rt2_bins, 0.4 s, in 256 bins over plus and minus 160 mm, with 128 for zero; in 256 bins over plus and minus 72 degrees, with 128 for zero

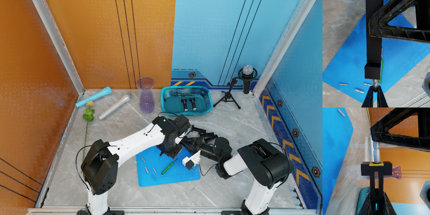R 310 -54 109, 47 88 -11, 8 7 99, 16. L 250 11 118, 12 -11 -99, -66 -75 1, 7. Camera -132 55 900, 64 0 -77, 0 -100 1

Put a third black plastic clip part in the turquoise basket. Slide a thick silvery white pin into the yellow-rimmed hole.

0 121 136 128 128 128 131 255 129 129 128 128 128 128 255
